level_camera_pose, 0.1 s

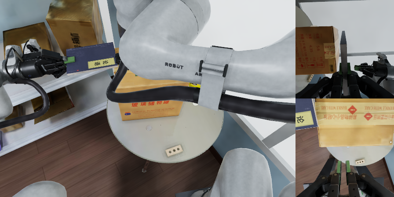R -22 450 396, -2 98 18, 99 0 14, 14. L -278 522 504, 97 0 24, 0 -100 0, 12. Camera 838, 1 84 55, 100 -1 0
R495613349498598518599500514014 L431631376597500524500400500012

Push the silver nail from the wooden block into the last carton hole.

R505605345498597525599499511014 L441631377598500522500400500000
